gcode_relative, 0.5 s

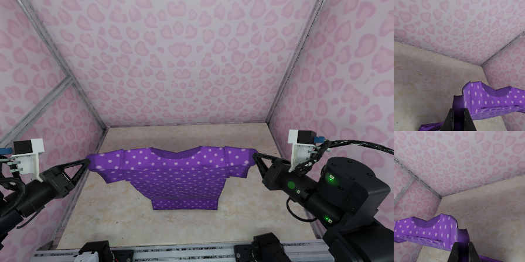R 169 -230 462, 85 44 -28, 22 -79 -57, 11. L 170 232 460, 86 -43 -29, -20 -80 57, 11. Camera -67 -64 832, 67 -1 -74, -3 -100 -2

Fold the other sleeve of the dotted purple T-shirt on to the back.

T1 G91 G1 X2.1 Y0.2 Z0.0 A0.0 B0.0 C-0.2 S0.0
T2 G91 G1 X2.5 Y0.5 Z0.8 A0.0 B-0.1 C0.3 S0.0
